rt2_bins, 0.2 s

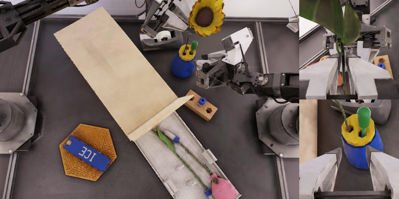R 164 -163 159, 61 54 -58, 55 -81 -19, 30. L 184 -109 295, -47 -81 -35, -77 57 -28, 5. Camera -148 -5 773, 30 0 -95, 1 -100 1

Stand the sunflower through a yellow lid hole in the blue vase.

0 128 128 128 128 128 128 127 127 128 127 128 128 128 255
